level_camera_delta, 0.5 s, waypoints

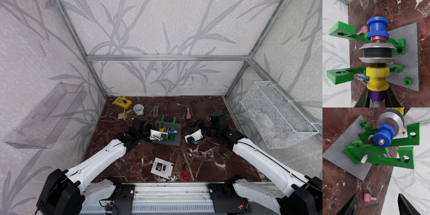R 169 610 345, -65 59 48, -33 -79 52, 59. L -22 628 342, 57 63 52, -11 69 -72, 22. Camera 800, 0 77 64, 100 0 0

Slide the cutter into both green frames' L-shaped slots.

R500500500500500500501 L502493502502502499489
